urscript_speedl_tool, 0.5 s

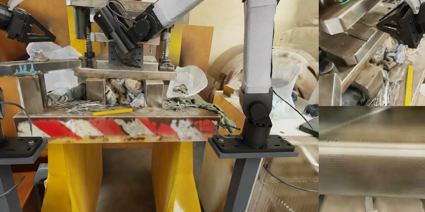R -105 110 694, -15 33 93, 99 0 16, 14. L -289 41 560, 67 38 64, 63 16 -76, 29. Camera 274, 2 37 93, 100 -6 0

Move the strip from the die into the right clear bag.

speedl(in_tool([-0.016, 0.004, -0.003, 0.00, -0.02, -0.03]), a=5) # right
rq_move(225) # right
speedl(in_tool([0.000, 0.000, 0.000, 0.00, 0.00, 0.00]), a=5) # left
rq_move(174) # left
